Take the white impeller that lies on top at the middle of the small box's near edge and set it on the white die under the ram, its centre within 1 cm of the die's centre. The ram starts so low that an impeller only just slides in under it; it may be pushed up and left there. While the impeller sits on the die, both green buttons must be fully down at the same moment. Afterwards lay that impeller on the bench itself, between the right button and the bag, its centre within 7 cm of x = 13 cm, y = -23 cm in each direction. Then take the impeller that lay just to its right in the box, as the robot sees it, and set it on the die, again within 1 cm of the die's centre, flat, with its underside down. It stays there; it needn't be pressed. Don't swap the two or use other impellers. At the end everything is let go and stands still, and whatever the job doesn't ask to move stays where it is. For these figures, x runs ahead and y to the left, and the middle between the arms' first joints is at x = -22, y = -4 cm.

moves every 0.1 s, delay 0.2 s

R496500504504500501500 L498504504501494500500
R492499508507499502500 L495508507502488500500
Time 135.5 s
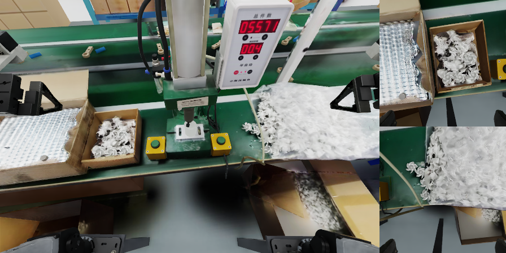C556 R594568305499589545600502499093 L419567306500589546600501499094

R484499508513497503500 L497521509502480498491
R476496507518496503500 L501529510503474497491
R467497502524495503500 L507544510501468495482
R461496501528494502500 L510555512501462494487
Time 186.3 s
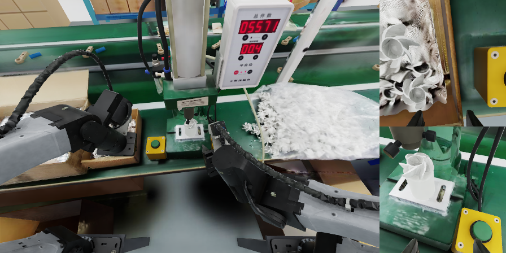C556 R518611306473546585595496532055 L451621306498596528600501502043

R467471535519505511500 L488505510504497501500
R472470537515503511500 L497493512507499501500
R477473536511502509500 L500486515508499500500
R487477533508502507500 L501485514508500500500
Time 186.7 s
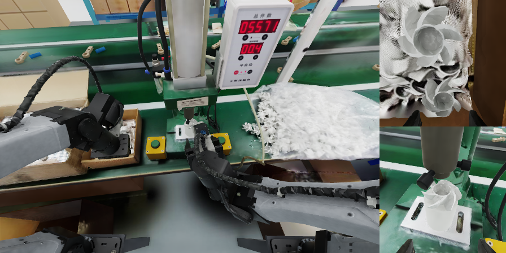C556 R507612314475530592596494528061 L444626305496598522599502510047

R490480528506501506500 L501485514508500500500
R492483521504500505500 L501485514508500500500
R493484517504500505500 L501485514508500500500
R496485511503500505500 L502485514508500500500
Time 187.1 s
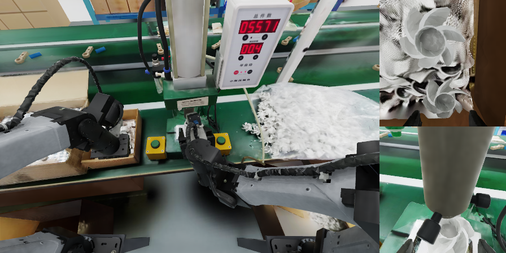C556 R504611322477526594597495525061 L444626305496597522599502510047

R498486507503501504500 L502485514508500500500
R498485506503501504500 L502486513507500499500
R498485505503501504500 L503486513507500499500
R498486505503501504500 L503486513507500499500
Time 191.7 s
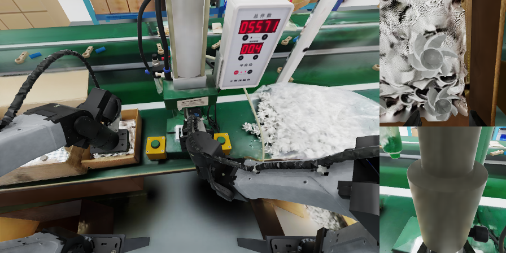C556 R503607326477522595597499524031 L444622309496596528599501510047

R501504499
R501504499
R501504499
R501504499
R501504499
R500503499
R500503500
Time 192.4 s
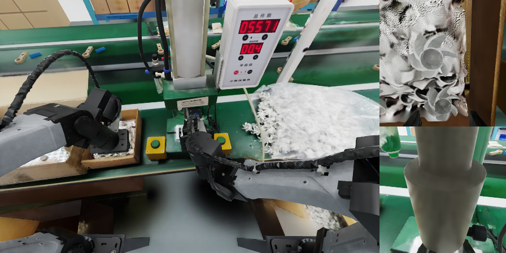C556 R504607326478522595597498523031 L444622309496596528599501510047

R500503500
R499502500
R499502499
R499502499
R499502500
R499502500
R499502500
R499502499
R499502499
R499502500
R503504497499501499490
R507507494498502499490
R509508486497502498490
R513508478497502498490
R517513468492499496490
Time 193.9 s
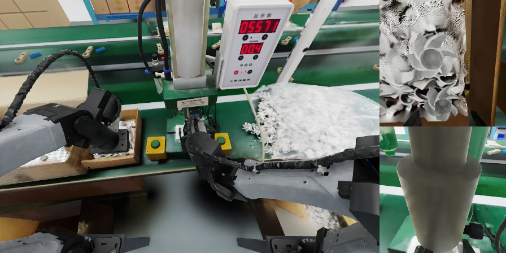C556 R504608326479522595598498522031 L444622309496596528599501510047

R520517463488497495490
R530524464481496492490
R538531465476496490490
R545528473470495490490
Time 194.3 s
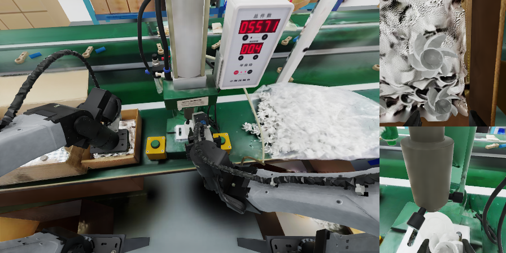C556 R509608317479528594597497523031 L444622309496596528599501510047

R550525480466494490490
R559524490464495491490
R559524493464495491490
R553527501468496494490
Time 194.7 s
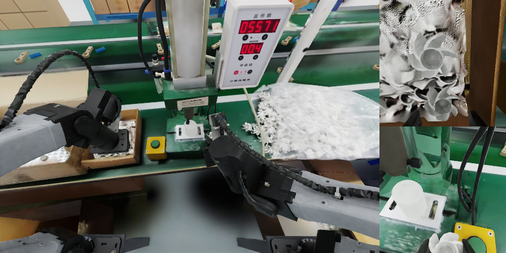C556 R523609312480549585597497525031 L444622309496596528599501510047

R548531507472496495490
R537540514480497498490
R527547520487498499490
R512551517492497500490
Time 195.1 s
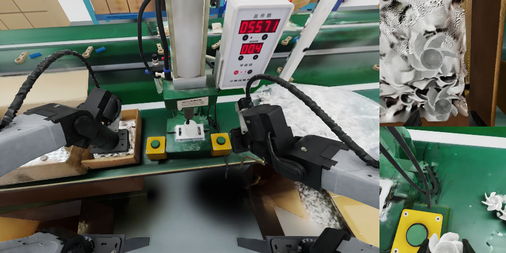C556 R543613318487570570598499520031 L444622309496596528599501510047

R503547516497497501490
R499539509499497501490
R499532506500498501490
R500522504
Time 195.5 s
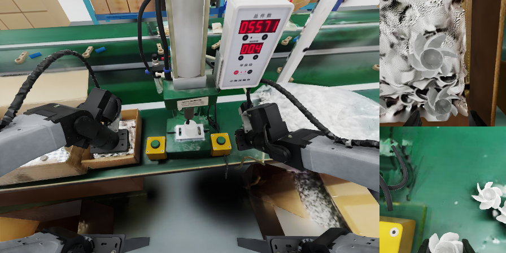C556 R550628323490578562598499518031 L444622309496596528599501510047

R501518502500499501490
R501512500
R500508499
R501508498498499500490
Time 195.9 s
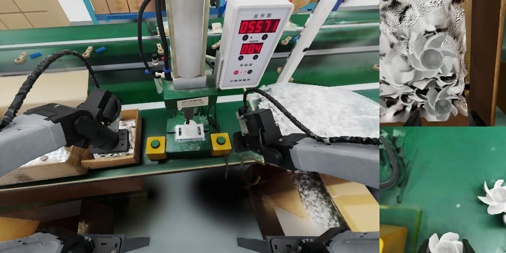C556 R550634324490578562598499518031 L444622309496596528599501510047

R501509497497499500490
R501509497497499500490
R501509497
R501509497
R501508497
R501507497
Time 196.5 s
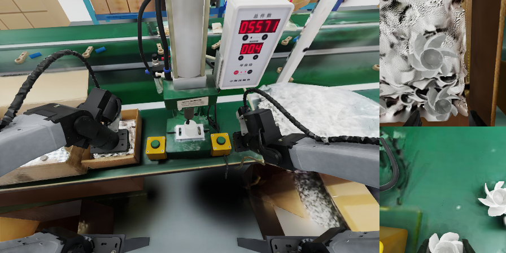C556 R550634325490577562598499518031 L444622309496596528599501510047

R501505498
R500504497
R500504498
R500504497
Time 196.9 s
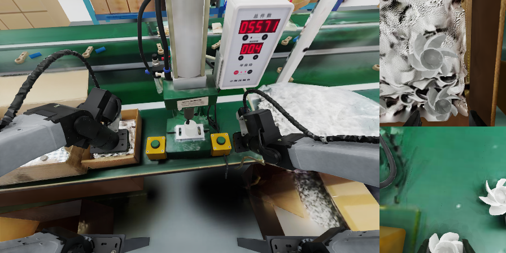C556 R550635324490578561598499518031 L444622309496596528599501510047

R500504497
R500504497
R500504497
R500504498
R500504498
R501503498
R501502498
R501502498
R501502498
